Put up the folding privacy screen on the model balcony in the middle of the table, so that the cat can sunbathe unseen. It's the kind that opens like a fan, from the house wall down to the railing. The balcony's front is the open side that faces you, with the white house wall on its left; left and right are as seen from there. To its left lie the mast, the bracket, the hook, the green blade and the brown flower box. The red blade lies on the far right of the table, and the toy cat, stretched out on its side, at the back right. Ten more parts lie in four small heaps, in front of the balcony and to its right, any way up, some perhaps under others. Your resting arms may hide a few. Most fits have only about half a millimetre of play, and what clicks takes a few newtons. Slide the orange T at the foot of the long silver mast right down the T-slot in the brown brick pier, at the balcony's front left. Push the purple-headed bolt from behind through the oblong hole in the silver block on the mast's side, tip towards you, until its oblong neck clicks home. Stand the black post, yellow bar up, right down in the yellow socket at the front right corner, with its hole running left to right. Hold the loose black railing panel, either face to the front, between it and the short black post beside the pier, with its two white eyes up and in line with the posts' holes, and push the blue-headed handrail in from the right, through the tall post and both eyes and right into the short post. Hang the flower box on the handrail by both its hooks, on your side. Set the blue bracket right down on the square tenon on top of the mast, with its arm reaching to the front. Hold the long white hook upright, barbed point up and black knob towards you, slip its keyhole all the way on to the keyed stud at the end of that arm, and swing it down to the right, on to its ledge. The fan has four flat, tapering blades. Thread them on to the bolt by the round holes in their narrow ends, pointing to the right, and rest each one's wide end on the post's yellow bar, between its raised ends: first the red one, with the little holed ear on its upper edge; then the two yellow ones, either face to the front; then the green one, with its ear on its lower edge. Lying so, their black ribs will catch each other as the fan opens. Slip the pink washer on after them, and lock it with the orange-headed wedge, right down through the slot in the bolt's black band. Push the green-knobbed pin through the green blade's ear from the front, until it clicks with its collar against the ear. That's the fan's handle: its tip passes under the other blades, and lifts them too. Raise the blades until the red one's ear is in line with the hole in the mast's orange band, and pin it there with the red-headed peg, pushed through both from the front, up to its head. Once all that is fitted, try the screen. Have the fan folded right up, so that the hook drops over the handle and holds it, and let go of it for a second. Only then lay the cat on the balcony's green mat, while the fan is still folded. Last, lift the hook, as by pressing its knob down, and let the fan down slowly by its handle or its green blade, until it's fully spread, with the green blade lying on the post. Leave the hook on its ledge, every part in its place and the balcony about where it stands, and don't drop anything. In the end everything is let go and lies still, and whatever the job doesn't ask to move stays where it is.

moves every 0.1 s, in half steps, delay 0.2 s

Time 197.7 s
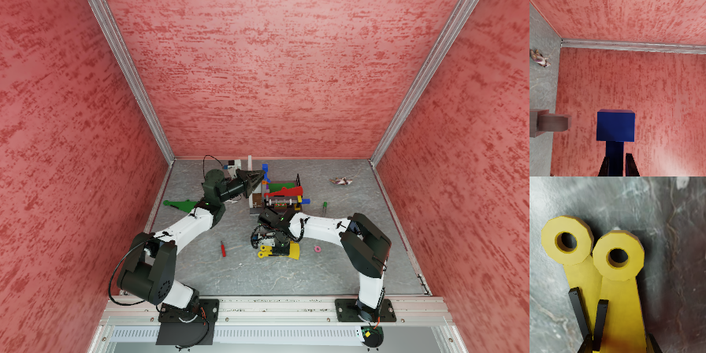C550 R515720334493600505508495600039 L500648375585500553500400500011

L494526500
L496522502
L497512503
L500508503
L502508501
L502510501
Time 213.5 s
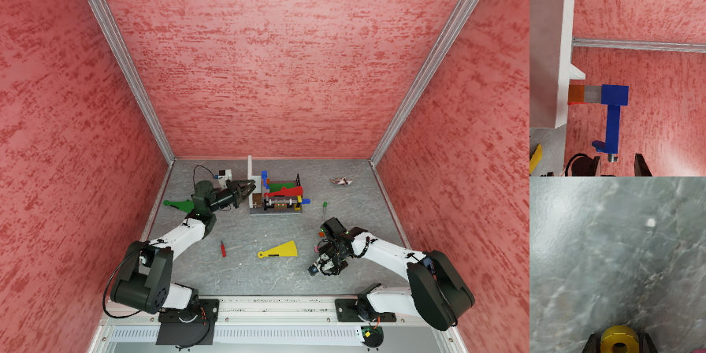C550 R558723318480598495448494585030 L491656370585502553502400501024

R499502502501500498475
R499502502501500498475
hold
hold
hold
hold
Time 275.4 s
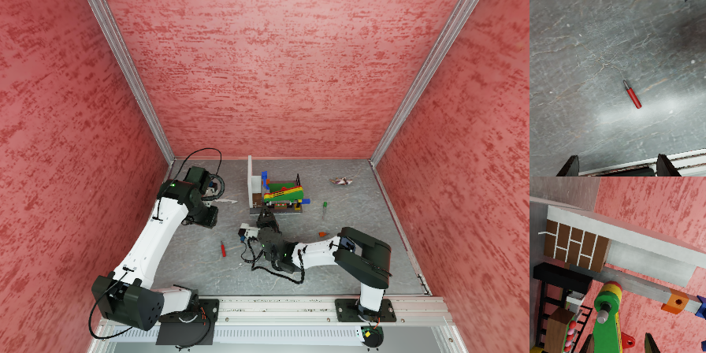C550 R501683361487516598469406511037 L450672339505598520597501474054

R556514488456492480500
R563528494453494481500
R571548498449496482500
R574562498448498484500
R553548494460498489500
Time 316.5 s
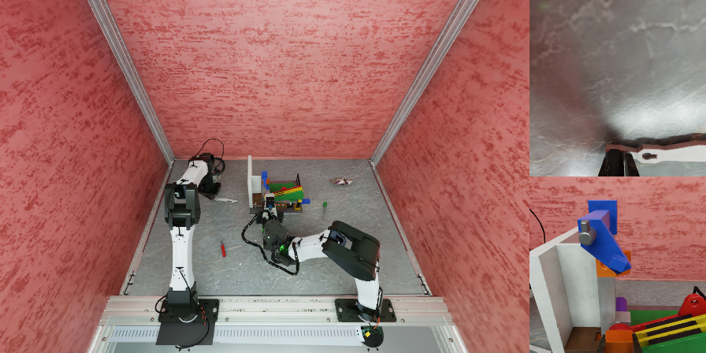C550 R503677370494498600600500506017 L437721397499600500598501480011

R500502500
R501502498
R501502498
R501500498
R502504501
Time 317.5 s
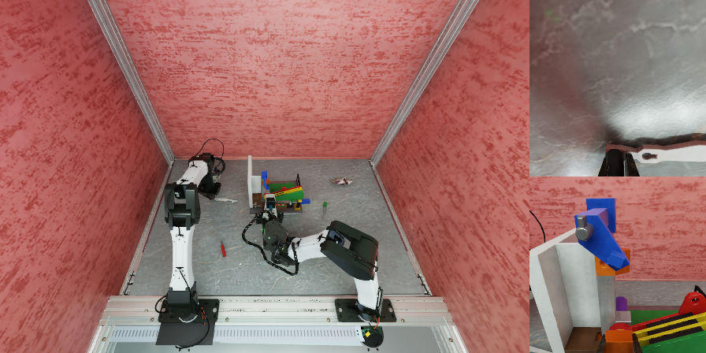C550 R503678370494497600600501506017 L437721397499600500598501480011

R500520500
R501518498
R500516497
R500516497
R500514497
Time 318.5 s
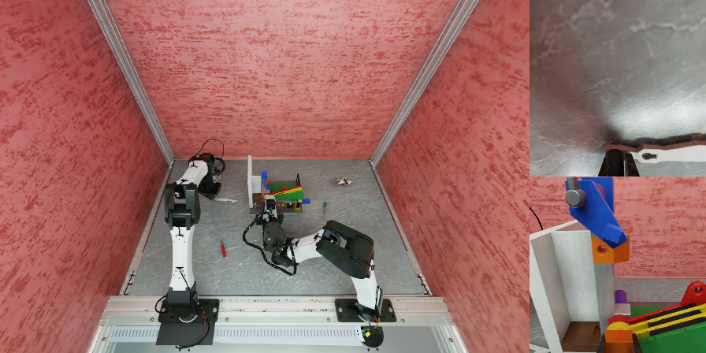C550 R503681370494497600600501506017 L437721397499600500598501480011

R500506497
R501506498
R502506501
R502506501
R500504500
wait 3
R500498500 L500500494497500500490
R500496500500500500490 L501500487494500500490
R500496500502500501514 L498470496499496502490
R500496500 L496442502503490503490
R500494500 L496434507506490502490
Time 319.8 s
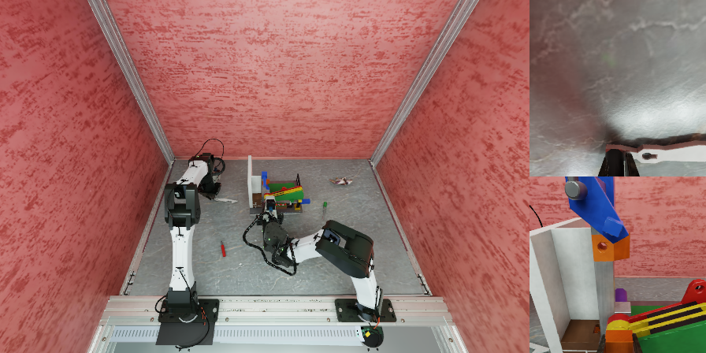C550 R503681370493497600600501507018 L437721396499600499598500480011

R499490502 L493420529519486506490
R497486500 L490412542527482508490
R497488500 L492410546532482509490
R502486501 L490420542536476513490
R504484501503504505500 L490434536538472517490
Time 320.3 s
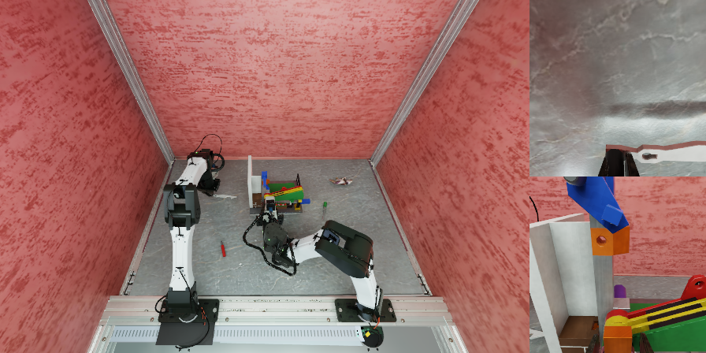C550 R503682370493498600600500507030 L436715398497600503599503486011

R506494481500504503500 L487442536544466517490
R504502461497504500500 L486446541548464518490
R497504434493500496500 L483442547553460515490
R489498416488498495500 L482432551559460514490
R489472424486498498500 L482426551560460513490
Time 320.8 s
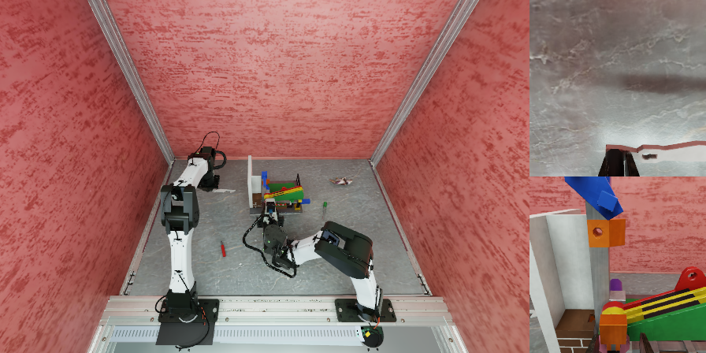C550 R504685368495499600600497505030 L434710401486598517599514502011

R494454439486502501500 L484424549562460511490
R508452451486504498500 L483424547562460509490
R511456454484506494500 L483424541562460509490
R514456451484504491500 L483422535561460506490
R519450450487504491500 L482418532563462504490
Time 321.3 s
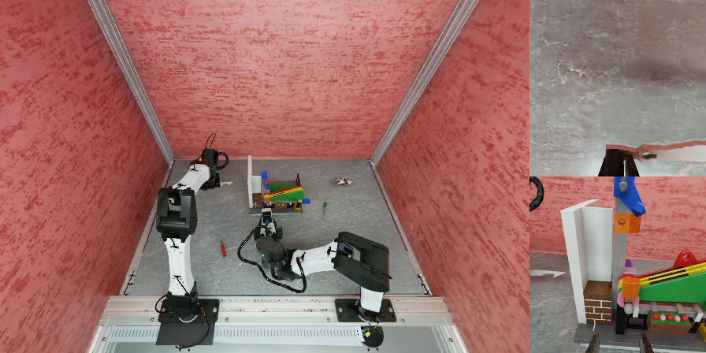C550 R502681353492509599599493508030 L432706404472588538594518529011

R531452455485502490500 L482412527565462501490
R541454462485502487500 L483408522567462500490
R555460476481502486500 L484404518569460497490
R564464484478502486500 L486402517571462495490
R575480505470502489500 L485406511569462494490
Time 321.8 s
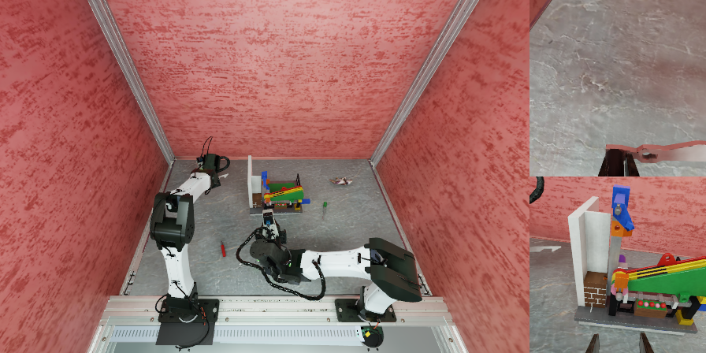C550 R505674346493518598599488509030 L430701404462577551587511549011

R582492521464504490500 L483406507568464493490
R571500525468504494500 L486416509556470493490
R568508525466506497500 L486418507555474492490
R567516524466504499500 L487420502553474491490
R563512523466506502500 L488424495549476492490
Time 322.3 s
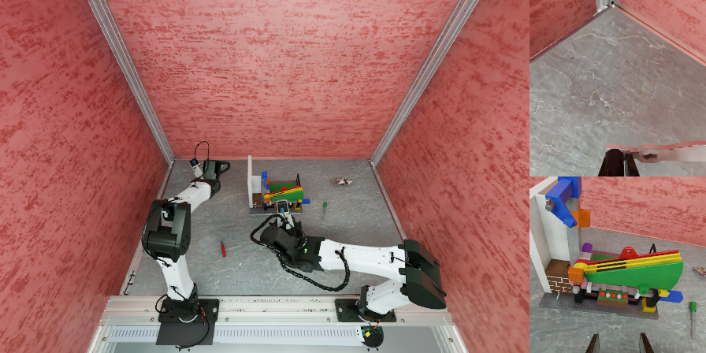C550 R520672349500537593598481508030 L429693403453561563576491565011

R570510524465508507500 L488420492553474491490
R569512518462508510500 L488418487557472489490
R558506513468508509500 L486426488552476489490
R558510513467510511500 L489422485555476489490
R558514513463510512500 L491418479560474486490
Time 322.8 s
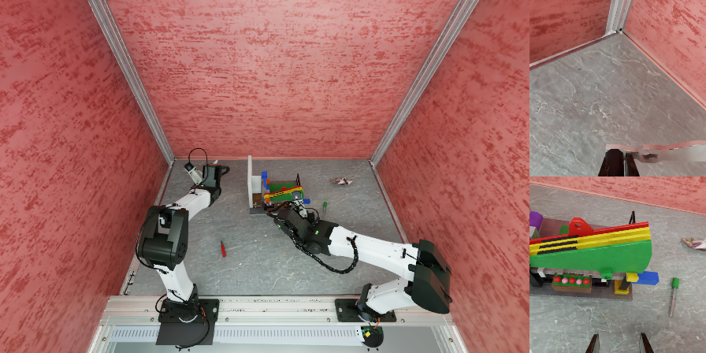C550 R533678355507555583598482504030 L427689399447551568567476570011

R546508508471508512500 L495426482550478488490
R548512512470510513500 L501424480556480485490
R547518517467512514500 L507422474560478483490
R549522535464514517500 L520426465562480480490
R551532548463516515500 L529422464564482479490
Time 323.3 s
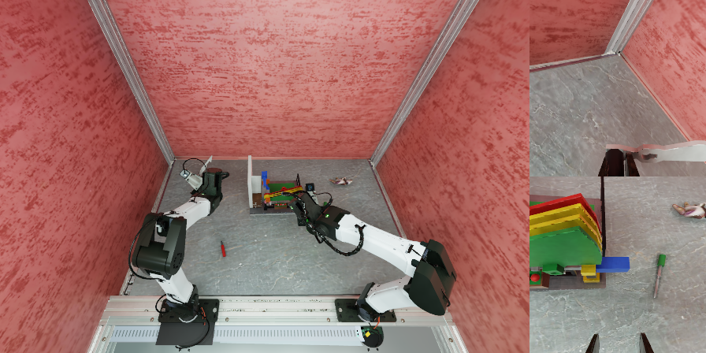C550 R545682359511571569599486498030 L427683395443539572558457569011

R532530533470510513500 L524426473557486481490
R525530535474506512505 L528432474551488481490
R525528541477506512505 L535436472550492480490
R528530553478506513500 L547440467548496478490
R538534557478508513500 L560442465545500478490
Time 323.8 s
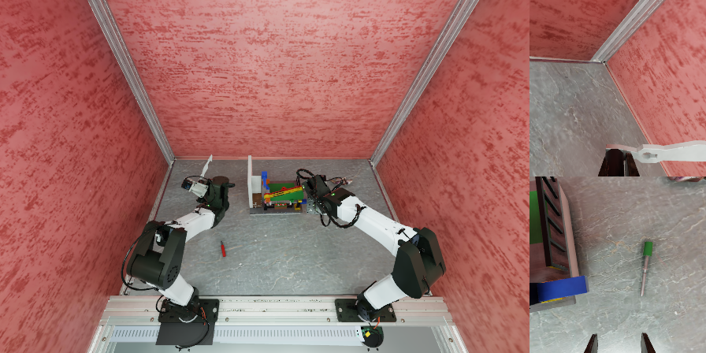C550 R555690368514584552599492486033 L434678389442526577550436559011

R536536553481506513500 L566444464544502477490
R535536551483506514500 L570446465541504477490
R521522534488502511500 L545454473533500481490
R525520535489504512500 L545454473530502481490
R534522537491506511500 L550456470528504480490
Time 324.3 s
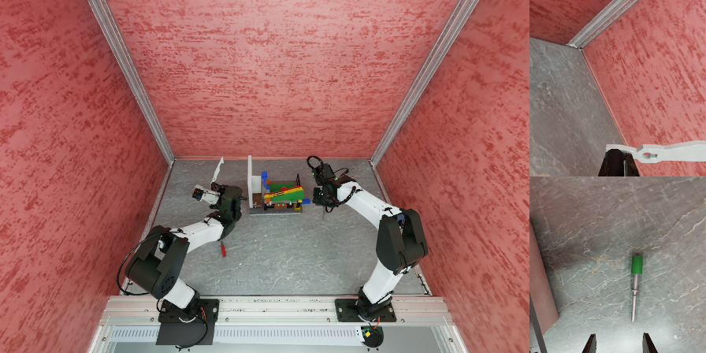C550 R566700380513592538597496477034 L451673382450516585546422542011

R546528548489510512500 L564458463530508478490
R541524535491508508500 L552462471524506481490
R518510519495502506500 L547462467524504479490
R498494506 L551462462524506479490
R489488504500496503500 L561462455524508476490
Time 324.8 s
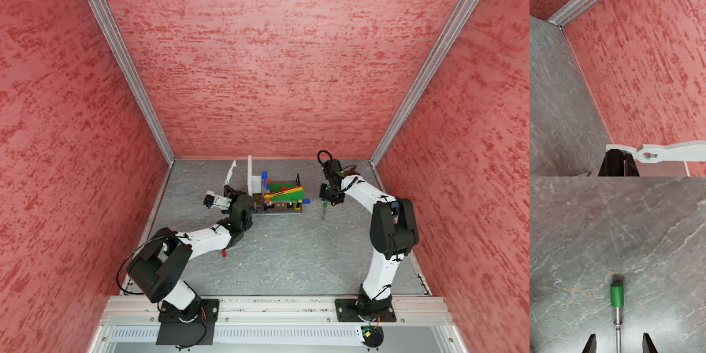C550 R574706386511594532595499469034 L463671378457512590544416532011

R489486504 L546466463521506479490
R492488503 L540466460520506477490
R492490501 L542468455520508475490
R492492501 L554466447521510473490
R494496498 L542466457518508476490
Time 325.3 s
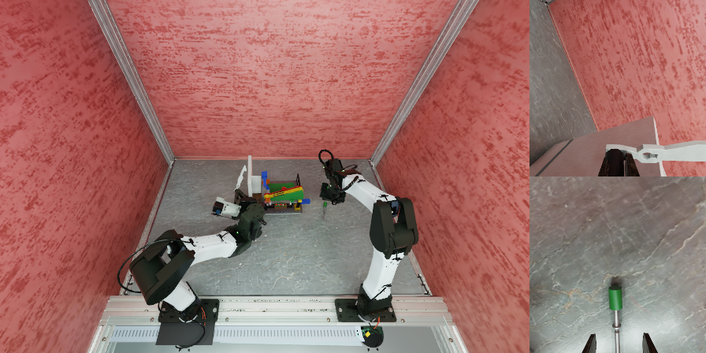C550 R574706387510594532595500469034 L475669371466508594539411522011

R496498499 L535468456518506473490
L538472451515508471490
L548474439516512469490
L538474451512510474490
L537472455512512471490
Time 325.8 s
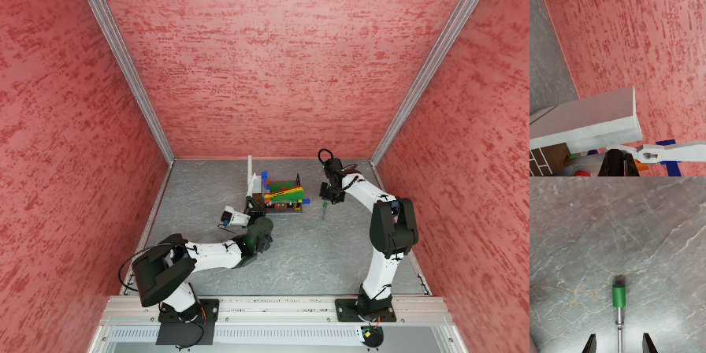C550 R573705387509594532596500470034 L487667361476504597531406512011

L542472455512518468490
L545474454510520467490
L543474484512520462490
L531474516513516461490
L526476534512514462490
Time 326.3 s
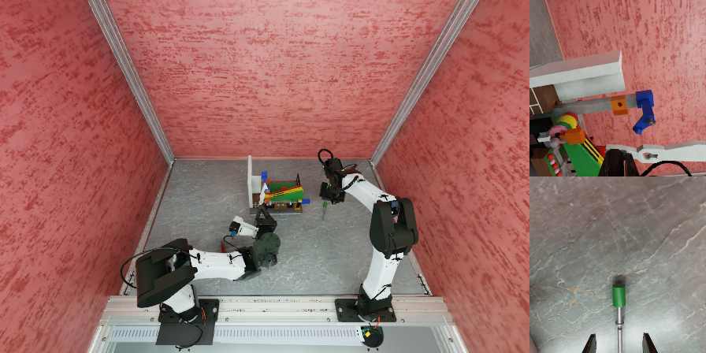C550 R573705387509594532596500470034 L498666351490502599520402504011

L522480538509510471490
L517474536508508475490
L512470532507506480490
L509472526507504482490
L509474524508504485490
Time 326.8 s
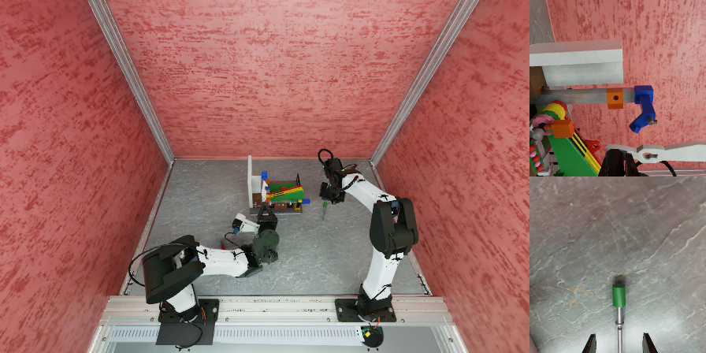C550 R573705387509594532596500470034 L500666356494500600508400501011

L509478524506502487490
L507476525506502487490
L507474522506502487490
L507476517505504488490
L509478511506504490490
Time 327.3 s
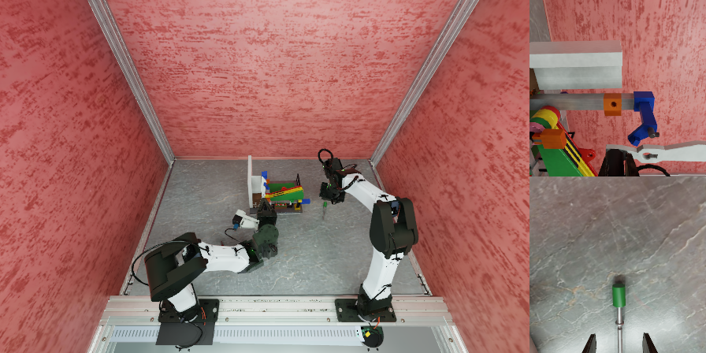C550 R573705387509594532596500470034 L500666360493500600506400500011

L509478508505504491490
L509478508505502491490
L508478507505502491490
L508478507505502491490
L506482505504502493490
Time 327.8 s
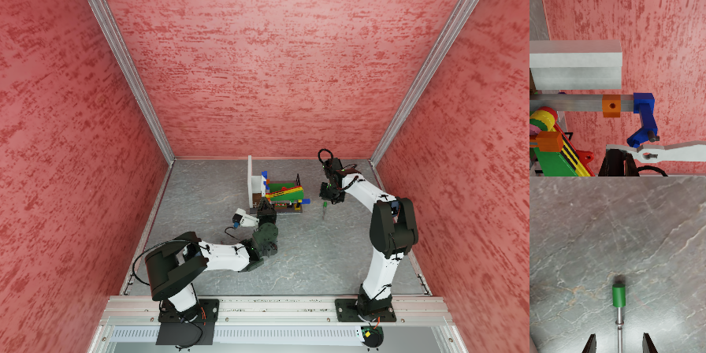C550 R573705387509594532596500470034 L500665361494500600505400500011

L502488504502502494490
L502492501
L500496500
L500496500
hold
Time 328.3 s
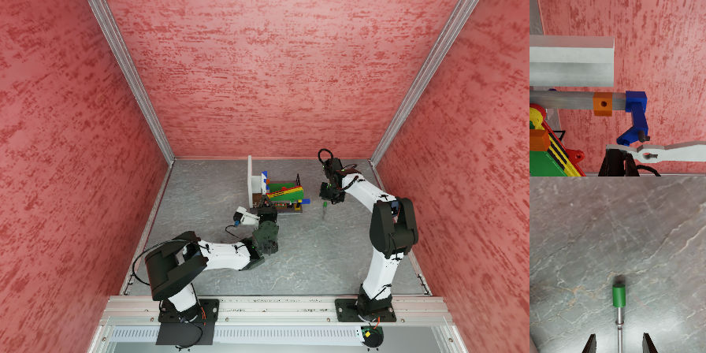C550 R573705387509594532596500470034 L501663362495498600502400499011

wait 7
L500492500503500500490
L500488500
L500492506
L501500511
L501506514
L502510515
L506514511498502506490
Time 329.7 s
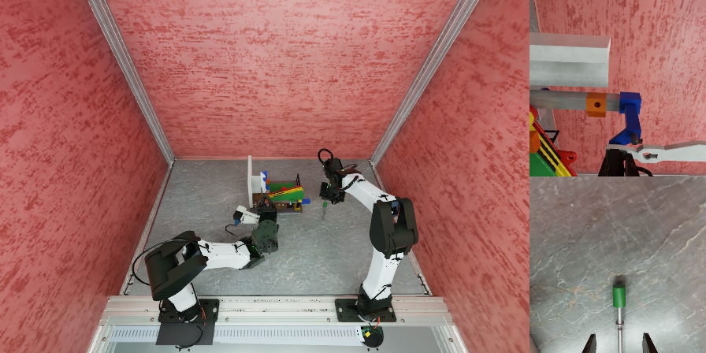C550 R573705387509594532596500470034 L501661363494497600499400497011

L506514505498502506490
L506514502498502506490
L506514502498500506490
L504514501498500506490
L504514501498500506490
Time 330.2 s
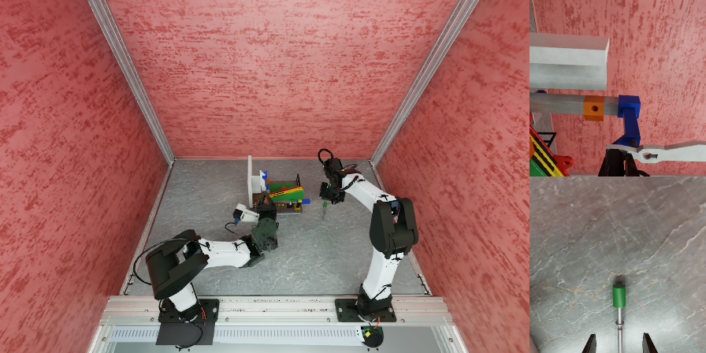C550 R573705387509594532596500470034 L501661364495497600498400496011

L504512501498500506490
L503510500
L502506501
hold
hold
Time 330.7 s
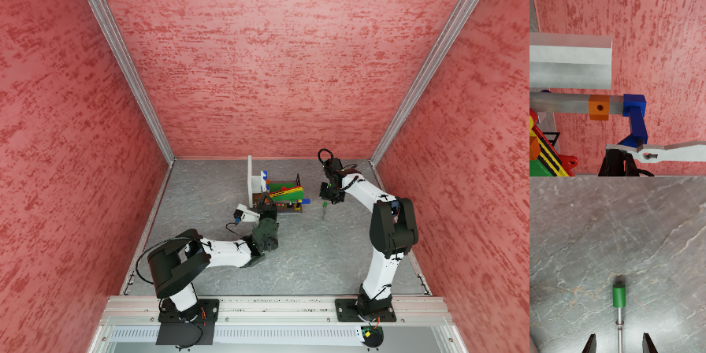C550 R573705387509594532596500470034 L501663364495497600500400497011

L500502503
hold
hold
L499500504
L500500506
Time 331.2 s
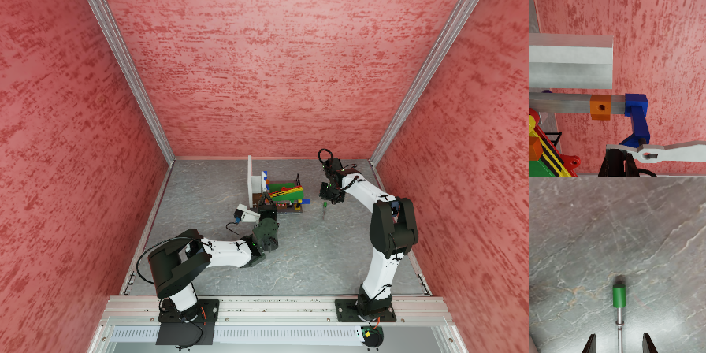C550 R573705387509594532596500470034 L502663364495497600501400498011

L502498507
L502500507
L499500510
L498500514
L497498513
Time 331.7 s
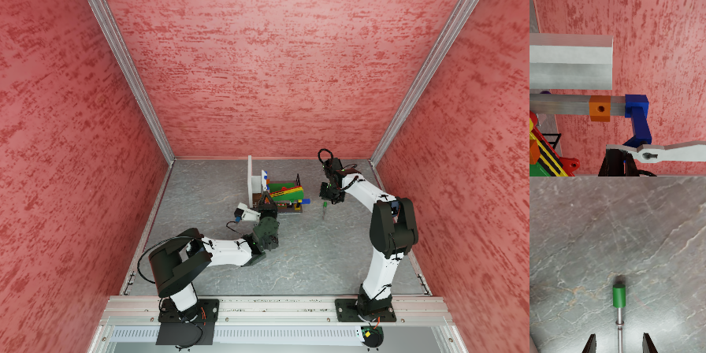C550 R573705387509594532596500471034 L502663366495498600501400498011

L499498507
hold
hold
hold
L502494494500500503490
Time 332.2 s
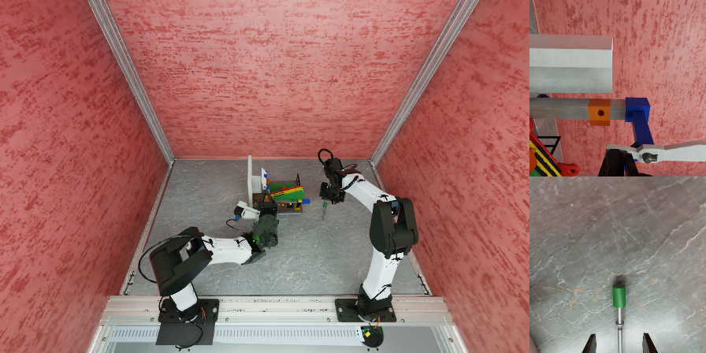C550 R573705387509594532596500471034 L502663367495498600502400498011

L505490488502498507490
L495494490501498520490
L484496497501498530490
L480498499500498540490
L480498496500500545490
L478498494501500551490
L480496493501500554490
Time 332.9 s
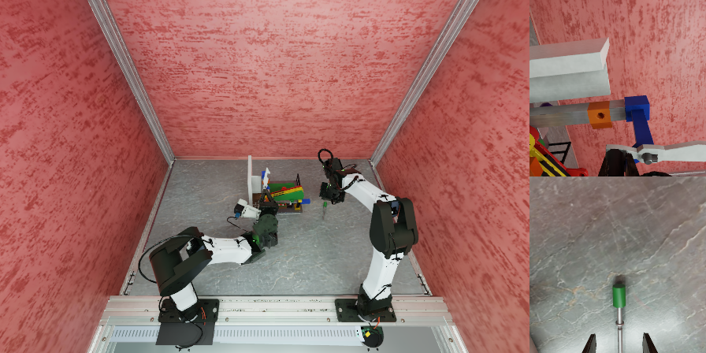C550 R573705387509594532596500471034 L501663368495498600517401499011

L481496494501500554490
L481496494500498555490
L482498493498498557490
L482502493496500560490
L481502491496500560490
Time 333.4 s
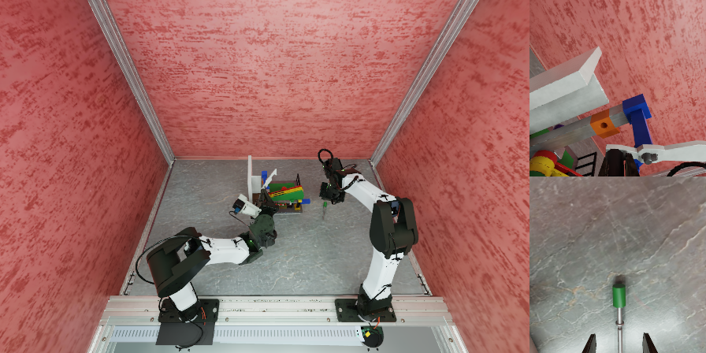C550 R573705387509594532596500471034 L499663368495497600547412499011

L481502491497500561490
L484502491497500561490
L484500491497500561490
L484500491496500560490
L484500491496500560490
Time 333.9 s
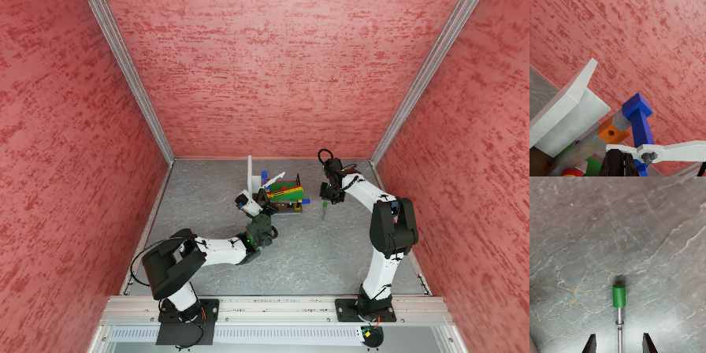C550 R573705387509594532596500471034 L497662368496496600576435501011

L485500492496500560490
L485500492498500560490
L485500492498500560490
L487500491497500558490
L490490494498500557490
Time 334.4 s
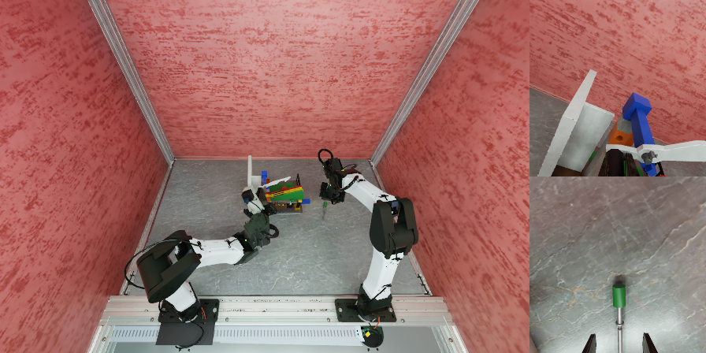C550 R573705387509594532596500471034 L496661368497497600592461502011

L491480495500500555490
L493480496500500555490
L493480496500498555490
L494480495499498552490
L494480495501498551490
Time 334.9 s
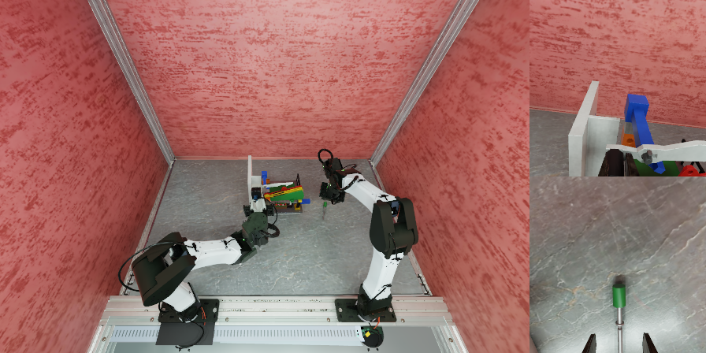C550 R573705387509594532596500471034 L495660367498497600600494502011

L494480495500498548490
L494480495500500545490
L495482496500500540490
L495482496500500537490
L497486497501500530490
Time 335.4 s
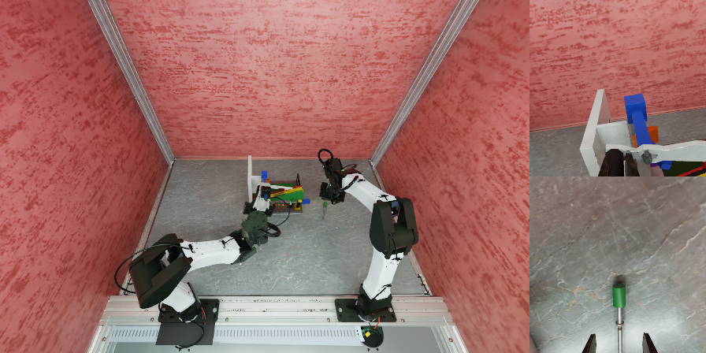C550 R573705387509594532596500471034 L495658367499497600597524502011

L498490499500500524490
L497492497500500516490
L497494497501500508490
L497494497
L497494497
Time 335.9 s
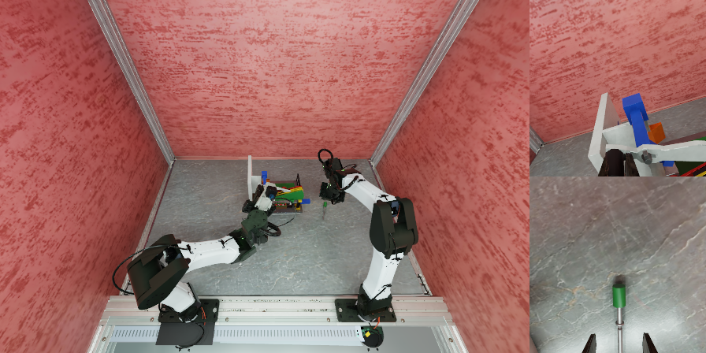C550 R573705387509594532596500471034 L495657367499497600592540502011

L497494497
L497494497
L497494497
L497496497
L497496497
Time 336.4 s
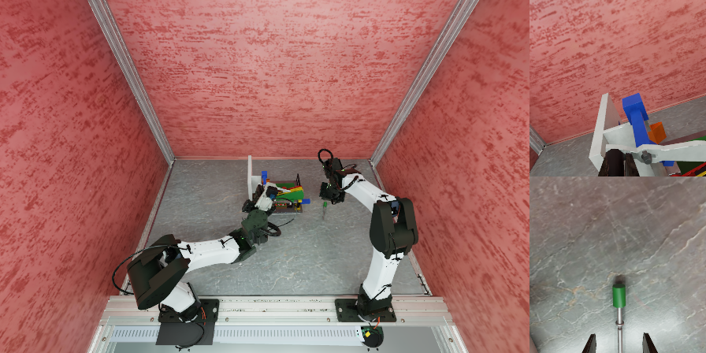C550 R573705387509594532596500471034 L495657367499497600591542502011

L497496497
L497496497
L497496497
hold
hold
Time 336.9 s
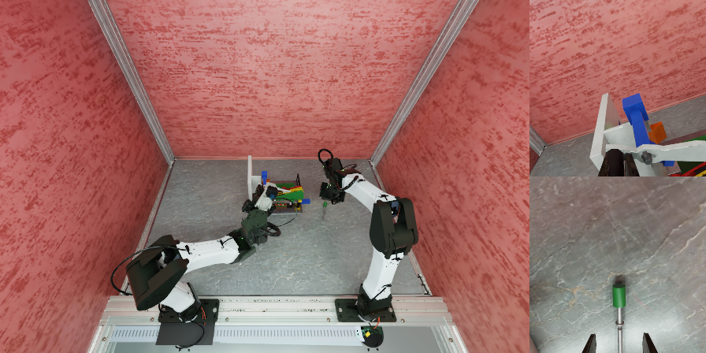C550 R573705387509594532596500471034 L495657367499498600591542502011

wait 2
R500502494496498502500 L500500500
R499504486493498502500
R499506483485496502500 L500498500500500500514
R499506480475496505500
R498504490467496508500 L500498500500500500512
R498498499463496512500
R503496508465498512500 L496500502500496500500
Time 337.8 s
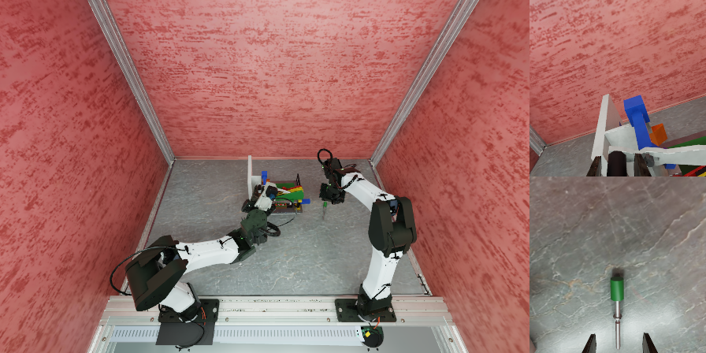C550 R573706386509596526596499471034 L495656367499497600591542502023

R511496509467500514500 L492500501
R508498499475500510500 L493502483
R505500486482500508500 L497504470
R501500477488498505500 L496504462
R500498484490498505500 L499502470
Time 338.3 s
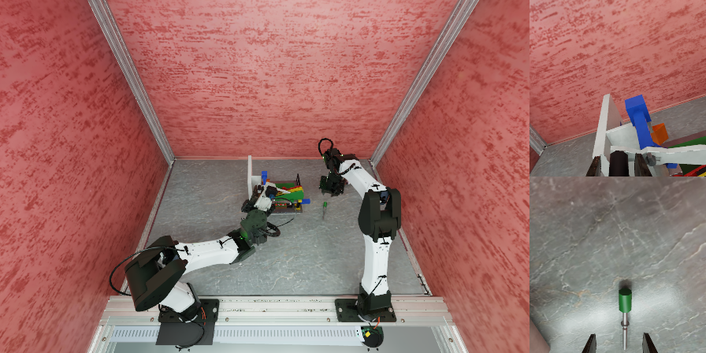C550 R573706391503599511596500471034 L494657366499497600591542502024

R501496490493498505500 L497502476
R501496493495498503500 L497502479
R503496497 L500504479
L500504479499500502500
L500504479
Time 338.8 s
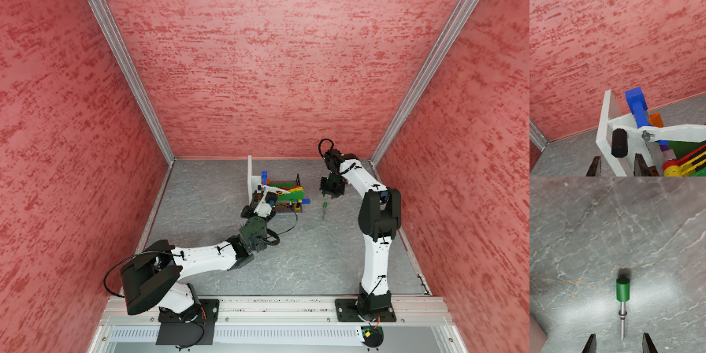C550 R573705389502600508596501472034 L495656361499497600591541502024

L500504479
L502506483
L501508490
L498508493
L498506496
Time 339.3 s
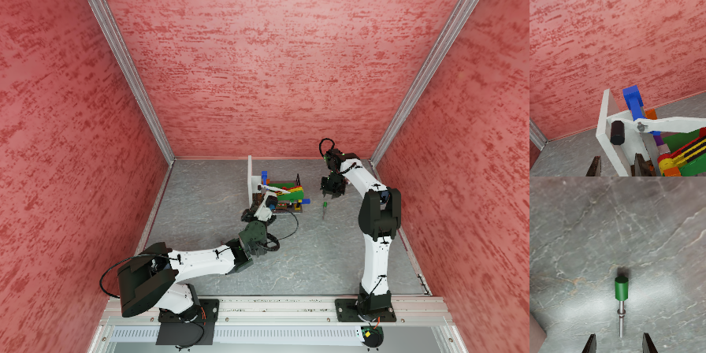C550 R573705389501600507596501472034 L495656358500497600591540501024

L498506496
L498506496
L500506497
L500504497
L501504498
hold
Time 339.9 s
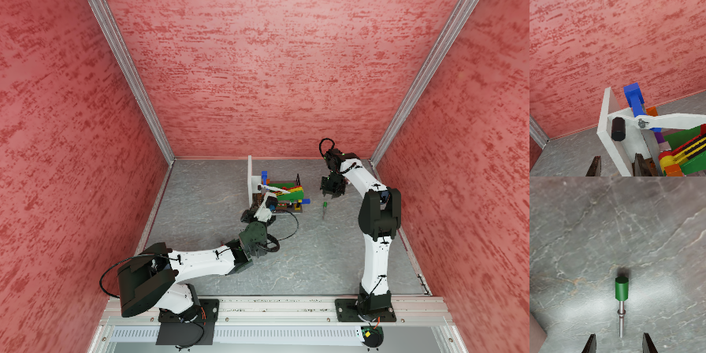C550 R573705389501600507596501472034 L495656357499497600591541502024

hold
hold
R502528507503502500500
R502552513
R504562511504502501500
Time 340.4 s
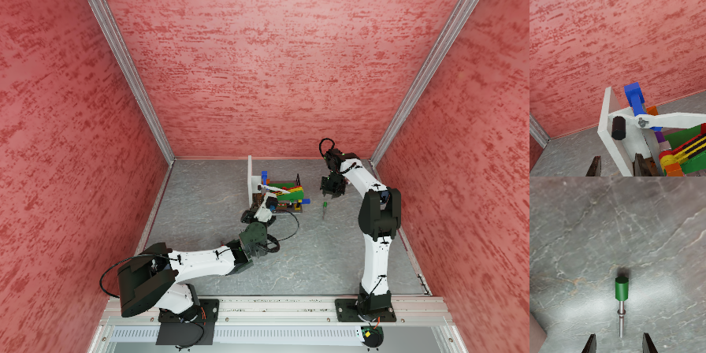C550 R573705389501600507596501472034 L495656357499497600591541502024

R506566502500502500500
R505556497
R504546498500502500500
R503534497
R503520500
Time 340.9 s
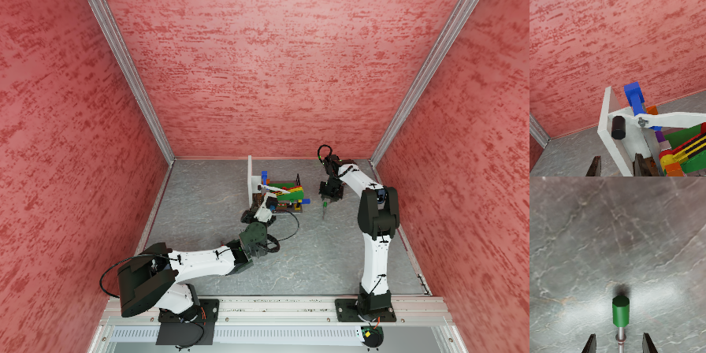C550 R574715389501600507596501472034 L495656357499497600591541502024

R503514497
R504512495
R502512494
R504512495
R503510497
